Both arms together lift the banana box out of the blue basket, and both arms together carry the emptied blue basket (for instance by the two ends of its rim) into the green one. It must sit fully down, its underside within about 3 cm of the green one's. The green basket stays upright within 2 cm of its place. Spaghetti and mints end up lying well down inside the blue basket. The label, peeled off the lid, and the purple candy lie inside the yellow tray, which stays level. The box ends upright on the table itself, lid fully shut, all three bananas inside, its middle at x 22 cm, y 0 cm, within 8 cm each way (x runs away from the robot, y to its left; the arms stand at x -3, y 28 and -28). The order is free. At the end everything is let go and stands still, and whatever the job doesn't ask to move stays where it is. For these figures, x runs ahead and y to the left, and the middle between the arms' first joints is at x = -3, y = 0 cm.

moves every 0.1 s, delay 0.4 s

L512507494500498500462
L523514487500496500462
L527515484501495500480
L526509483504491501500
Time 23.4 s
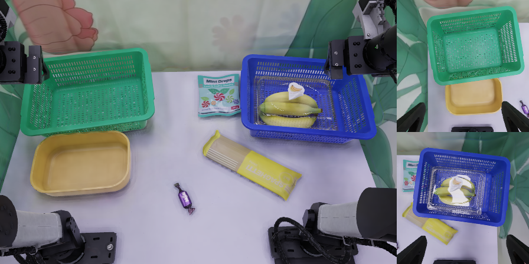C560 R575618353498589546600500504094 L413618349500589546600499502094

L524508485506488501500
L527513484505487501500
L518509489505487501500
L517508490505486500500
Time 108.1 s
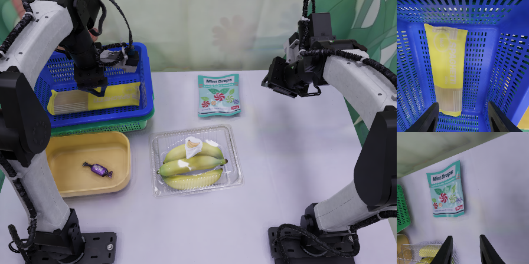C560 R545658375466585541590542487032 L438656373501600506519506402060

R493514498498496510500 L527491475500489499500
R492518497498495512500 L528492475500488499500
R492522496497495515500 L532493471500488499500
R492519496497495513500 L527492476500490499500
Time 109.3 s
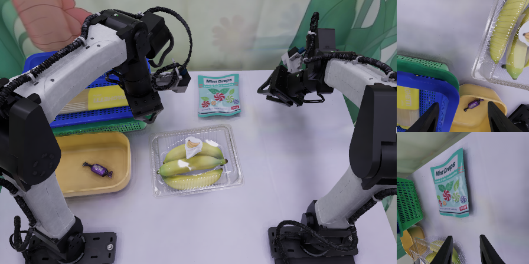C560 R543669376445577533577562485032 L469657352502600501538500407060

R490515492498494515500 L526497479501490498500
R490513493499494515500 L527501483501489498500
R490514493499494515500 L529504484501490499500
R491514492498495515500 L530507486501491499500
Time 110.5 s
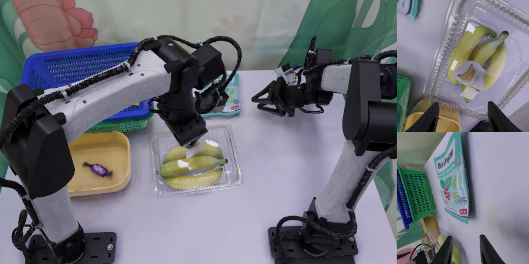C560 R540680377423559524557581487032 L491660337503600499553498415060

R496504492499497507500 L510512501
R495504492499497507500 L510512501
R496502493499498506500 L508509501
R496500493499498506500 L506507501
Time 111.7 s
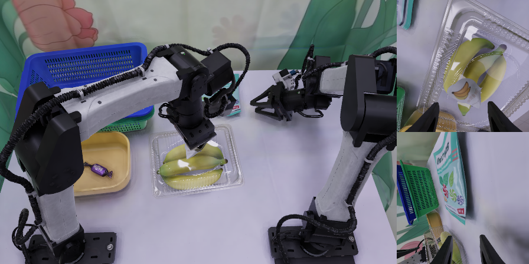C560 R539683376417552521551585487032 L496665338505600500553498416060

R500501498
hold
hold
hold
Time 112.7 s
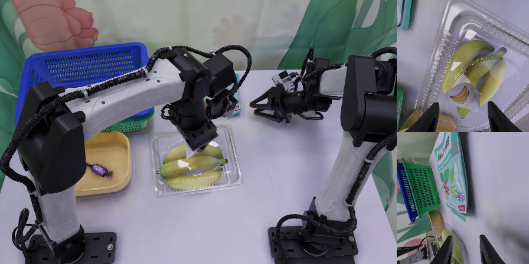C560 R538683374416550520549586486032 L497666338505600500554498416060

R484503511 L498502500
R486504510500502498500
R488505509499502497500
R492505507499502497500
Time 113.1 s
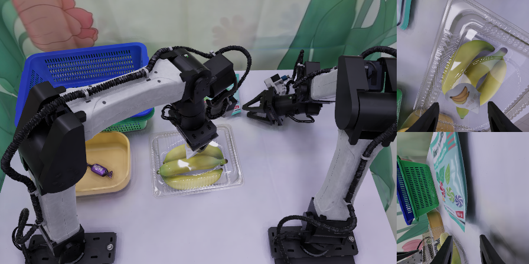C560 R533686374415549519548587487032 L497666338504600500555498417060

R492505507499502497500
R492505507499502497500
R490505507500502497500
R490506507500502497500
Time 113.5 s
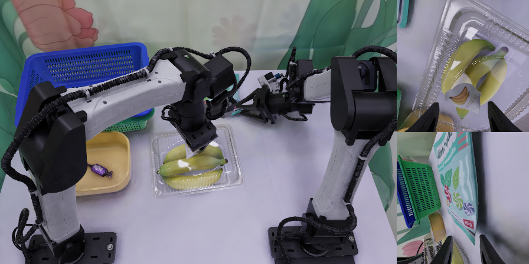C560 R529686376415549519547587487032 L496667338504600500555498417060

R493506506500502498500
R496505506
R497505506
R497505505
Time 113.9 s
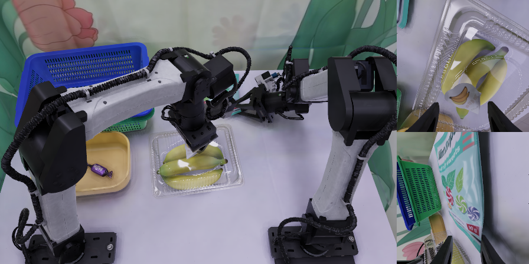C560 R526686377415549519547587487032 L496667338504600499555498417060

R498505504
R498505504
R498504503
R499503503
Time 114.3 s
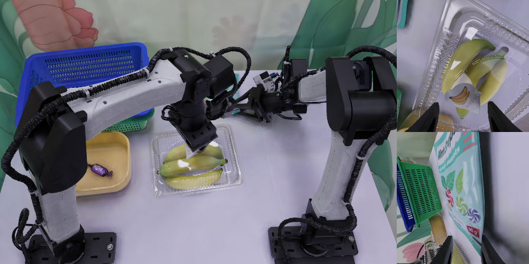C560 R526686377415549519547587486032 L496667338504600499555498417060

R500501502
hold
hold
hold
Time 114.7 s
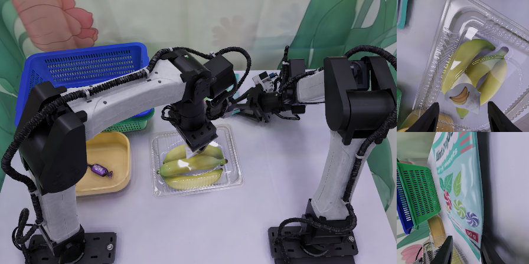C560 R525687378416550520548587486032 L496667338504600499555498417060

hold
L500503500500500501500
L500506500499500502500
L500508500
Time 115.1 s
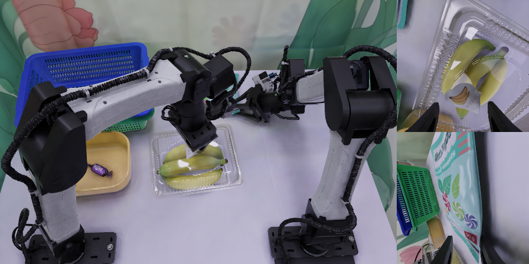C560 R525688378416551520549586486032 L496667338504600499555498417060

L500509500498500503500
L500508500
L500507500498500502500
L500504500
L500502500
L500502500
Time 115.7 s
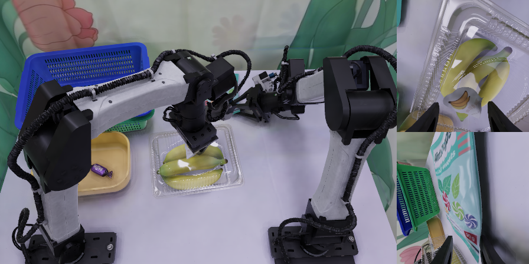C560 R525688378416551520549586486032 L496669337502600498555497417060

L500502500
L500502500
L500502500
L500502500
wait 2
R500499500500500500468 L500502500500500501492
R500499500500500500468 L500502500500500501492
R500499500500500500487 L501501499499500500495
R500499500500500500491 L501501498
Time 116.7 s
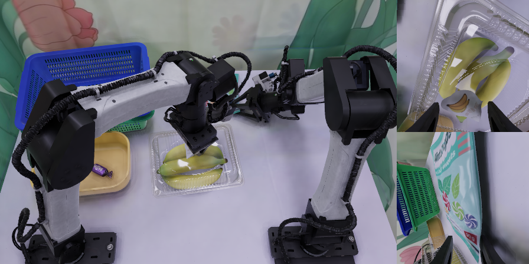C560 R525688378416551520549586486032 L496670337501600497555497417060

R500499500500500500492 L501501498
R500499500500500500492 L501501498
L501501498499500500490
L501501498499500500490
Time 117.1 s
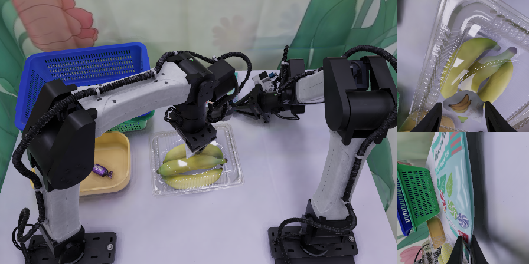C560 R525688378416551520549586486008 L496670338500600498555498417053

L501501498499500500493
L501501498499500500493
L501501499499500500493
hold
hold
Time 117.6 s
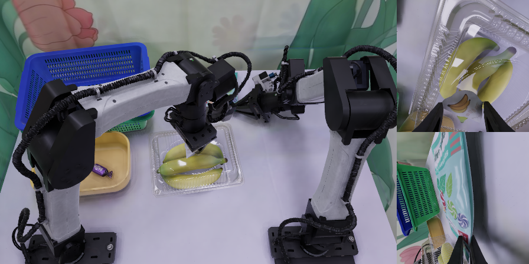C560 R525688378416551520549586486008 L496670338500600498555498417050

hold
L501501499
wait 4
R500489500 L501500499495500498490
R500478500 L500499499492500496490
R500466501 L500497499487500493490
R500457501 L500496498485500491490
R499452503503500500493 L501495497484500491490
R499453502 L501495495484501491490
R499456500 L501493494487502493490
R499459499 L501491495491502494490
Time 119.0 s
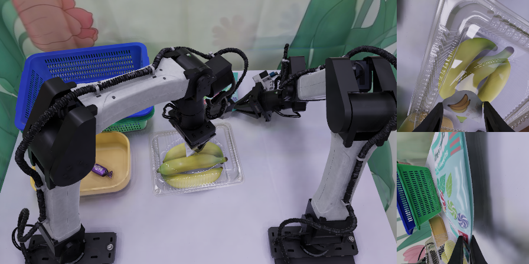C560 R525684377417552519549585483007 L496670339504600492556492418050

R499469499 L501491495494503496490
R499479499 L501484496496502497490
R499487498 L501478496497502498490
R499490499 L501474495498502497490
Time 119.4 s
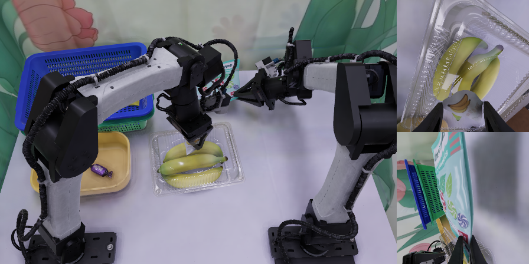C560 R525672378417552520549586485007 L496669339512597480556477421050

R499489501503500500493 L500475495498502497490
R499489502504500500493 L498477492498502498490
R499491502503499500493 L499477492498502498490
R499495502 L499477492498501498490
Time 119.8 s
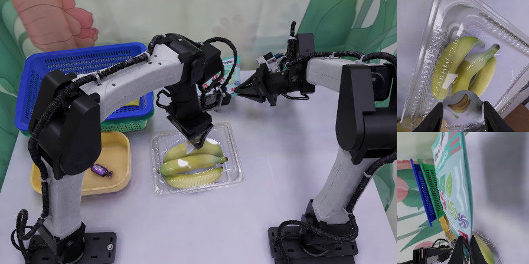C560 R525668378417552519549585483007 L496667339512597477556474421050

R499499502 L499476492498501498490
L499477492498502498490
L499477491498502498490
L499480491498501498490
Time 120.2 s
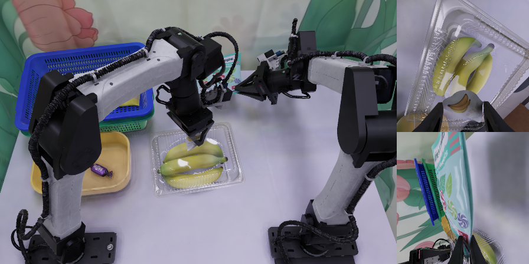C560 R525665378417552520549586484007 L497664339513597477555474421050

L498484491497501498490
L498486492498501498490
L499486492498501498490
L500486492498501497490
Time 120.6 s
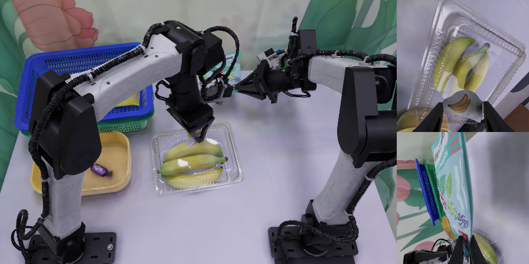C560 R525665378417552520549586485007 L497661339513597478555474421050

R500502500 L500486492498501497490
L500487494499501497490
R500502499 L500488496
R500502499 L500490497
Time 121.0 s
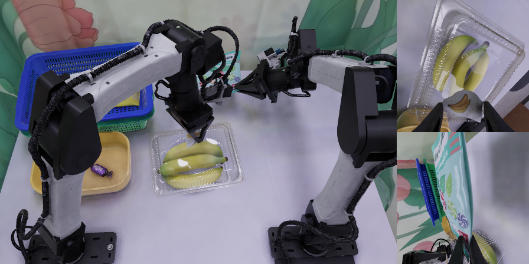C560 R525665378417552520550586486007 L496660339512597477555474421050

R500502499 L500491498
R500502499 L500492499
R500502499 L500494500
R500502499 L500497501
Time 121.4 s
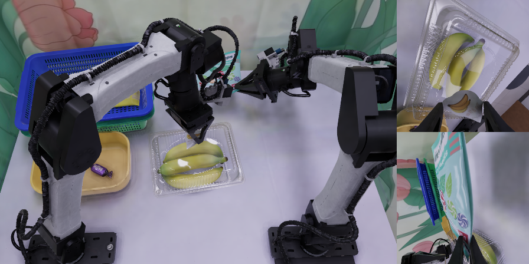C560 R525665379417552520550586486007 L496659337513596475555472421050

R500502499
R500502500
R500502499
hold
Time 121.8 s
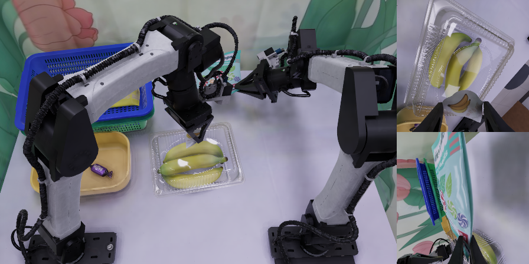C560 R525665378417552520550586486007 L496657337515596476554472421050

hold
hold
hold
hold
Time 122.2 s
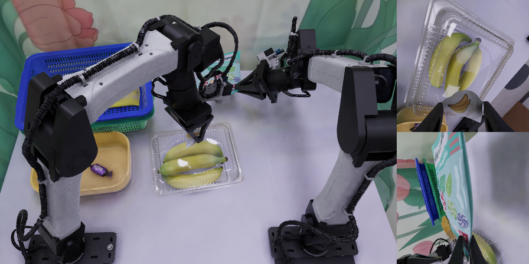C560 R525665378417552520550586486007 L496657337515596476554472421050

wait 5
R490490500 L486501500504503500490
R481479500 L471501499508505500490
R480477501 L468501499509506500504
R477467503 L463499504513507500490
R477457507504503499494 L462502507515508499493
R473450508505504499494 L455506505516509500493
R480456508505504499494 L466505507514507500493
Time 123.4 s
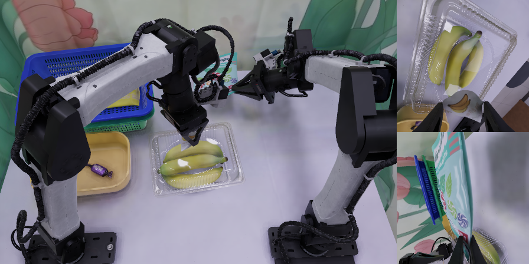C560 R522665377416551517549586485007 L492657335514596476552473419050

R478462507504504498494 L467504509514507500490
R474468507503505497494 L465506509513507500490
R466467505504504497494 L456508506513507501490
R473469505504504498494 L466505506511506501490
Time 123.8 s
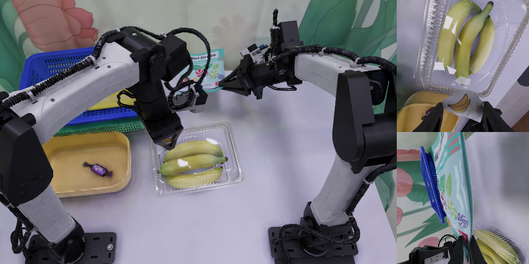C560 R512658376415551514549586485007 L479656333514598486547481414050

R474472507506504498494 L467505506510506501490
R472474510507504498494 L464507505508506502490
R464475509507503497494 L454510503507505502504
R469477510507503498494 L465507503506505502500
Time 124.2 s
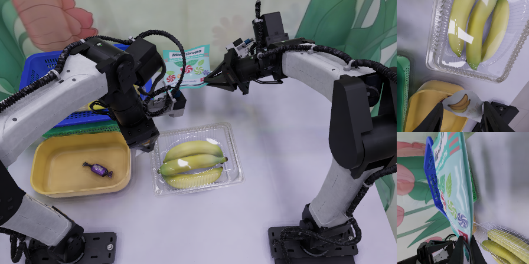C560 R502653374415552511550585484007 L468656332514599495542489410050

R469482512507504498494 L466507502505505502490
R468491514505505498494 L463509501504505502490
R461494514505504497494 L455511499502503503490
R467491514506503498494 L465508499502503502490
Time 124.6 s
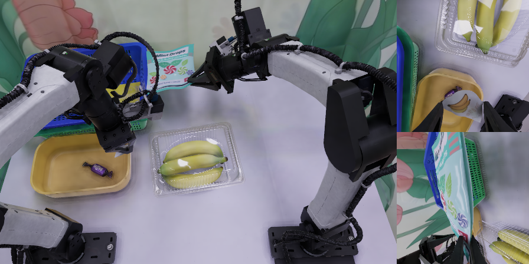C560 R492649372416554509552584486007 L456656332515599501540495409050

R467489515507504499494 L467508497501505502490
R466488516507505499494 L463510494499505502490
R459489515507504499494 L455511492498504502504
R466490514506504500494 L467509491498504501500
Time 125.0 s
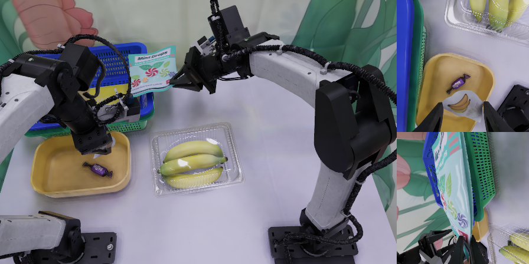C560 R481649369417556506555582487007 L444657332514599505540499408050

R466492515506505500494 L470511488497506501490
R465493517506506500494 L468513487497506500490
R457494518507506500494 L460516487496504500490
R465493515507505501494 L472513488496504499504
